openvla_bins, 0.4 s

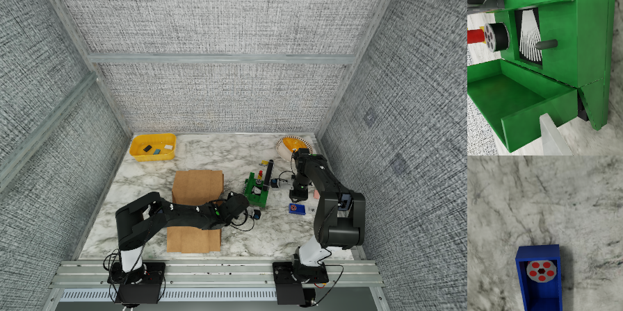R 264 179 854, 0 65 76, 21 -75 63, 36. L 26 189 876, 32 -20 93, -25 93 29, 0. Camera 873, 0 -63 -78

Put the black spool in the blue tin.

102 89 118 134 131 130 98 128 128 128 128 128 128 0
